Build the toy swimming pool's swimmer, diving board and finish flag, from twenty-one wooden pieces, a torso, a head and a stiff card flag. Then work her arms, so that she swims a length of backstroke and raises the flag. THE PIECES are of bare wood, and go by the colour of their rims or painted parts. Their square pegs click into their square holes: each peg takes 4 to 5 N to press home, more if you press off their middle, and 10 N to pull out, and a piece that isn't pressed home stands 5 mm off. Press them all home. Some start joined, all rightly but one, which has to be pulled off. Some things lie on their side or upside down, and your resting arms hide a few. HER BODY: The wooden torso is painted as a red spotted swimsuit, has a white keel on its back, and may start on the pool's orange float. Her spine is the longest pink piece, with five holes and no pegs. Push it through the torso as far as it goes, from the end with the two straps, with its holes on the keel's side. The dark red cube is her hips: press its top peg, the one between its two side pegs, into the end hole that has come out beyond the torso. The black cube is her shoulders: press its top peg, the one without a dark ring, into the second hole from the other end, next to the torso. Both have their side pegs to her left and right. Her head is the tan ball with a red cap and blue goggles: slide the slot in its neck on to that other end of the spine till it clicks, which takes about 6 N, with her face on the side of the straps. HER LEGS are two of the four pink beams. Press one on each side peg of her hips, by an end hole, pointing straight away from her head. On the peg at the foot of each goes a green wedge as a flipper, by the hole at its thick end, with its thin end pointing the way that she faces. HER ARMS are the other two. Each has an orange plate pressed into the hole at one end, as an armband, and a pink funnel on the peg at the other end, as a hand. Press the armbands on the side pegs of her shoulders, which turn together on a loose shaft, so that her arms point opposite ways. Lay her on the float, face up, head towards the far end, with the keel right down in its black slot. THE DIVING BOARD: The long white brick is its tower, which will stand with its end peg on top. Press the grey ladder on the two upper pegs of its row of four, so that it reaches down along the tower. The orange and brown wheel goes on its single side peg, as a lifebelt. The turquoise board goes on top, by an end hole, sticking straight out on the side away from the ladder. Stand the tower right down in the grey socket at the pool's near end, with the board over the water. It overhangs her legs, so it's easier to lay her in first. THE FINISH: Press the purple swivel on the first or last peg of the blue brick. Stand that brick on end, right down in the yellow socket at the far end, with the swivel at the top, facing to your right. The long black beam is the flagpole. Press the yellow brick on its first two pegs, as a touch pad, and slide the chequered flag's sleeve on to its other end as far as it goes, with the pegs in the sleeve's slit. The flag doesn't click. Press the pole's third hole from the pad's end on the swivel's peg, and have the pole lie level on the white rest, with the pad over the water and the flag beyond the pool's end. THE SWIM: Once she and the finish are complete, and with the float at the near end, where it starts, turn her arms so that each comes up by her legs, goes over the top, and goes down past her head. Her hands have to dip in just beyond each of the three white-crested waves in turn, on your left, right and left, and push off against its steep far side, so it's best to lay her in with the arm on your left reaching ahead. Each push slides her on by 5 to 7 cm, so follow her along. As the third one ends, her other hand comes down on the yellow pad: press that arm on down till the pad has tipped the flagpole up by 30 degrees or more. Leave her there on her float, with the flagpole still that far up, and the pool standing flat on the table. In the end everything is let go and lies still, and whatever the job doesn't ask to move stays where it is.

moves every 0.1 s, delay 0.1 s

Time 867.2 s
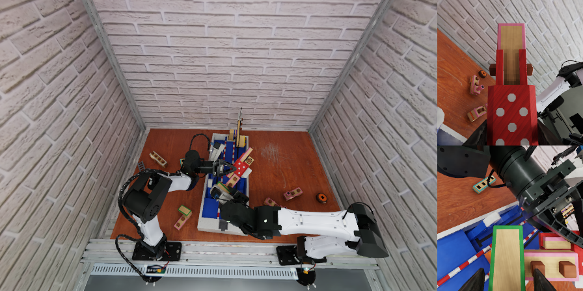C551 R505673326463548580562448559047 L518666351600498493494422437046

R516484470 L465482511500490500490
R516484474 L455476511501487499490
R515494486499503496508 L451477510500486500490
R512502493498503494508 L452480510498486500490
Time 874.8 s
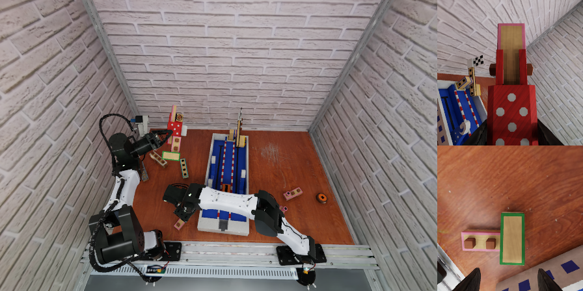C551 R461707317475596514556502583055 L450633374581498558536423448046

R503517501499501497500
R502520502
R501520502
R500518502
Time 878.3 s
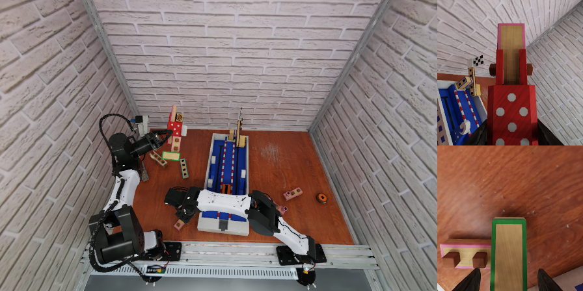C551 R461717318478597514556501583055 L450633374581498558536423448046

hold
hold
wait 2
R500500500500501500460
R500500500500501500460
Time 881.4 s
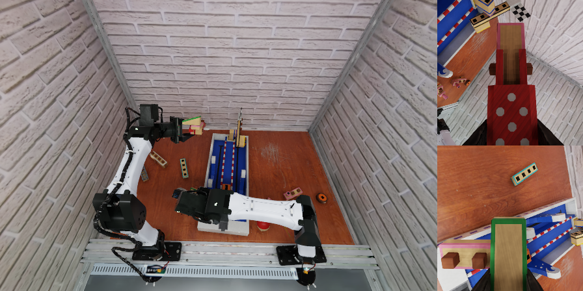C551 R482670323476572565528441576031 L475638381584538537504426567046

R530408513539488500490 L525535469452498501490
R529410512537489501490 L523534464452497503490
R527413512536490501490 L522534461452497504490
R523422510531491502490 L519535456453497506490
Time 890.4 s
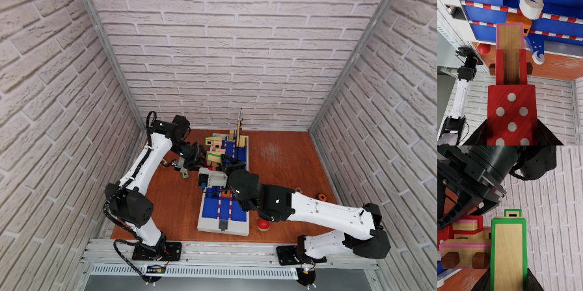C551 R500630338460522589513405530031 L488657347572568488502516599046

R500500508500503499490 L501496493
R500500508500503499490 L501496493
R500500508500503499490 L501496493
R499500507500503499490 L501496493
R498501506 L501496494
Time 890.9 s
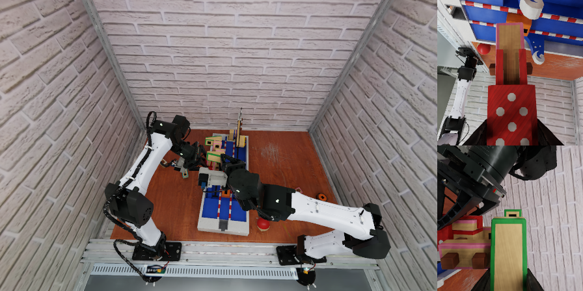C551 R500630339460523589513405530031 L488657347573568488502516599046

R496503504500502499490 L502496494
R494505503 L502495494499501498490
R491508502499500499490 L504494494
R489510501 L505492493499501497490
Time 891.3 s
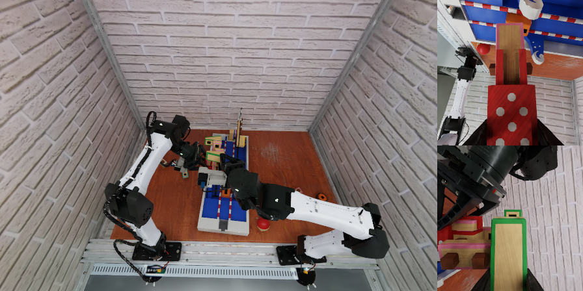C551 R499630339461523589512405530031 L488657347573568488502516599046

R487513500499498499490 L506491493499502496490
R486515499498497498490 L508489493499502495490
R485516499498497498490 L508488492499502494490
R485517498497497498490 L509487492499502494490
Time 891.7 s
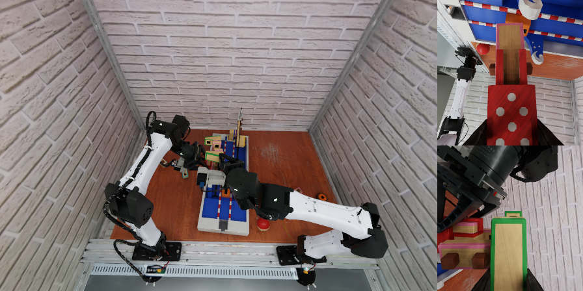C551 R498630339460523589512406530031 L488657348573568488502516599046

R487517499498497497490 L509487491499502494490
R489516499498498497490 L509487492500502494490
R490515498500501497490 L508487492500502494490
R490515497503504496490 L508487492500503494490
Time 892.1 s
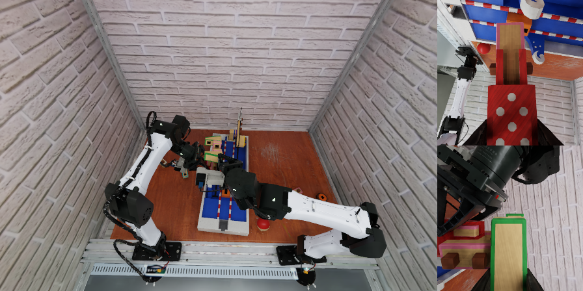C551 R498631339460523589512405530031 L488656347573568488502516599046

R490514496505508496490 L507488492500503494490
R492513497508511496490 L507489492500502495490
R494512497509513496490 L506490492500502495490
R495511497509514497490 L505491492500502496490
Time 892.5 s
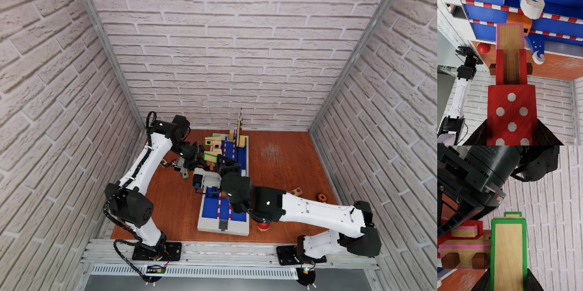C551 R497631338469517593513403522031 L488656347573567488502517599046

R498509499507511498490 L504492492499502497490
R502506501505509499490 L503494492499502498490
R506504504503507499490 L503494489498502498490
R510503508502508499490 L502495487498503499490
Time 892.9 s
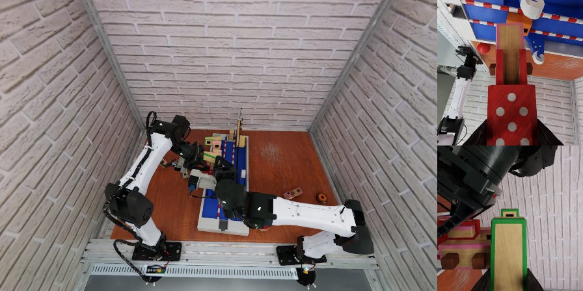C551 R497631338476512596513402516031 L488656347573567487502517599046

R513504511502510498490 L502493483496504498490
R515505513502511497490 L503493479495504498490
R516505515502512497490 L503492476495505498490
R517505515502512497490 L503492476494505498490
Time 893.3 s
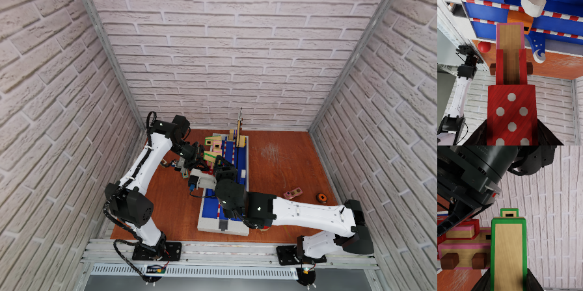C551 R497631338476512596512402515031 L489656347573567487502517599046

R519505516502514497490 L503491473494505498490
R521505517503515497490 L503490470493505498490
R523506519503516497490 L504489468492506498490
R524506520503517496490 L504489466491506497490
R524506520502517497490 L504488465491506497490
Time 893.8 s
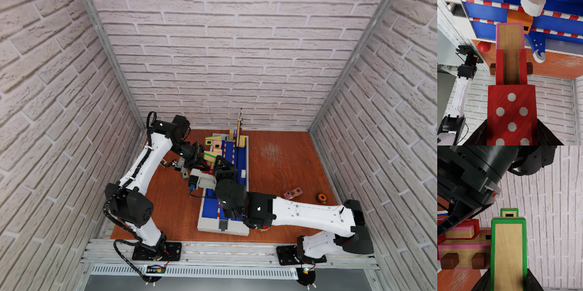C551 R497631338477512597512402515031 L489656347574567487502516599046

R525506520502517497490 L504488465491506497490
R525506519502517497490 L504488465491506497490
R524506519502517496490 L504488465491506497490
R525506519502517496490 L504488465491506497490
R525506519502517496490 L504488465491506497490
R524506519502517496490 L504488465491506497490
R525506520502517496490 L504488465491506497490
R524506519502517496490 L504488465491506497490
R524506519502517496490 L504488465491506497490
R516504513502510497490 L503492475493505498490
R508502507502504499490 L503495485495504498490
R504501503502502500490 L501498493497503499490
R501500500501500500490 L500500500499501500490
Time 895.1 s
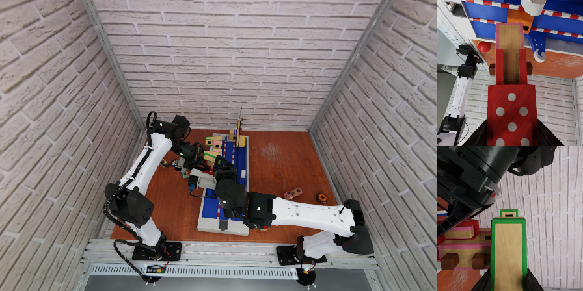C551 R497631338476511597512402514031 L489656347574566487503516599046

R499498497501499501490 L499501504500500501490
R498498495500498502490 L498501508501499502490
R496497494500497502490 L497502511501498502490
R495497492500496503490 L496504513502497502490
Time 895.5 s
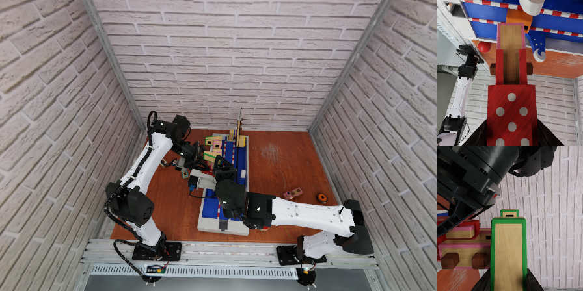C551 R497631338476511597511402514031 L489656348574566487504516599046

R494497492500495503490 L496504513503497503490
R495497493500496503490 L497504512503497503490
R496496494500496503490 L497504512502498503490
R498497496500497503490 L498503509502498502490
R499497497500498502490 L499502506501499502490
R500498498500499502490 L499501503
R500498498 L499501503500499502490
R499498497 L498501503
R499498496 L498501504
R499498496 L498501504
R499498496 L498501504
R499498496 L498501503
R499498496 L498501503
R499498497 L498501504
R500498497 L498501503
R500498498 L498501504
R500498498 L498501504
R500498499 L498501504
R500498499 L498501504
R500498499 L498502504
R500498499 L498502504
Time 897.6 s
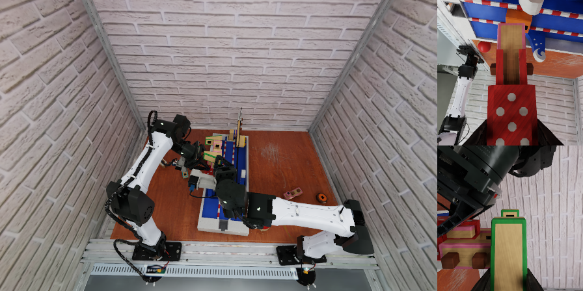C551 R497631338476511597511402514031 L489656348574566486504516599046

R500498499 L498502504
R500499499 L498502504
L498502504
L498502503
L498502504
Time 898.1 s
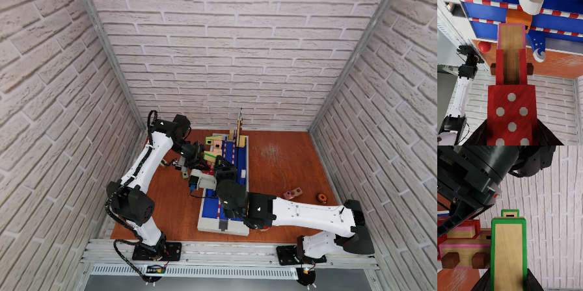C551 R497631338476511596512402514031 L489656348573566486504516599046

L498502504
L498502504
L498502504
L498502504
L499502503
L499503503
R501500500500501500490 L499501502
R502500501 L499500502501500500490
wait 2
R501500500500501499518
R501500500500501499518
R501500501500501499516
hold
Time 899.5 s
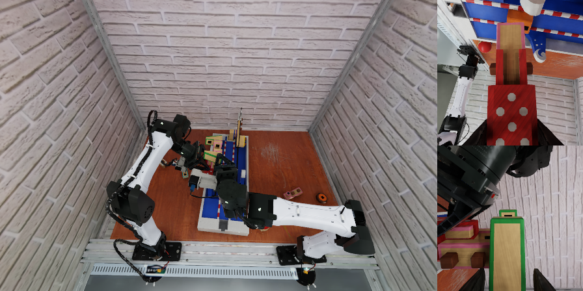C551 R497630338476510596514402514047 L489656348573567486504517598046

R501502501
R500503500
R505502482
R510501465
R515506458498499494537
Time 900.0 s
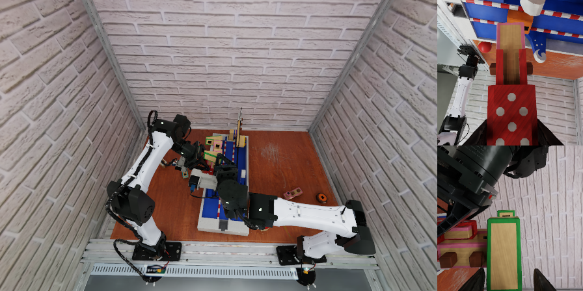C551 R497629334473509596516402514047 L489656348573567486504517598046

R520515462496499489537
R527533478491497480519
R529548487488494472500
R532559490484489465500
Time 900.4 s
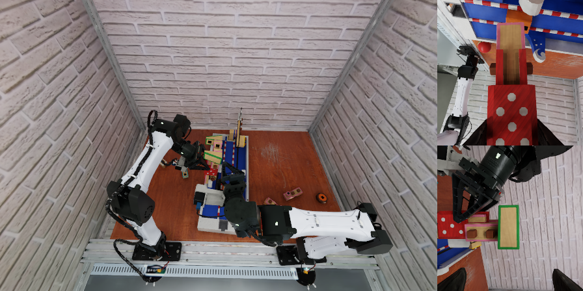C551 R503631324468518593509403522084 L489656348573567486504516599046

R533564489481485462500
R535569487479483460500
R537573487478482458500
R538575486478481457500
